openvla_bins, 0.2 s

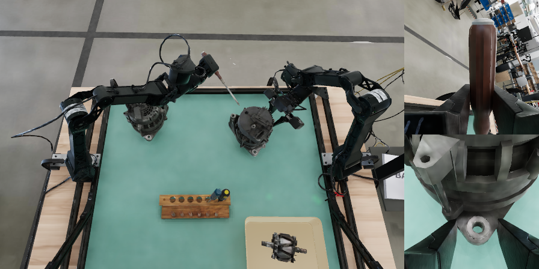R 261 -50 1077, -62 64 45, -53 -76 36, 34. L 37 -243 992, 66 -53 53, 48 -25 -84, 18. Camera 1026, -1 -42 -91

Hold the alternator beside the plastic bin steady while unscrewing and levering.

128 128 128 128 128 128 0 122 142 156 99 142 115 0
